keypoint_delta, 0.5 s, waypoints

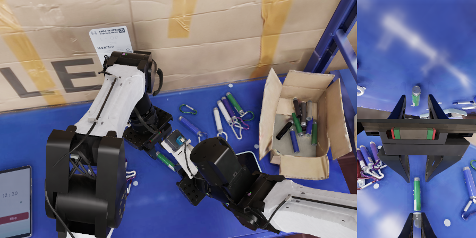R 4 700 260, -53 69 49, 68 0 73, 12. L -48 721 310, 23 94 -25, 66 3 75, 32. Camera 748, 0 88 48, 100 0 0

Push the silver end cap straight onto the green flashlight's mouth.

R500500500503500503497500497 L500516499503499491497494485
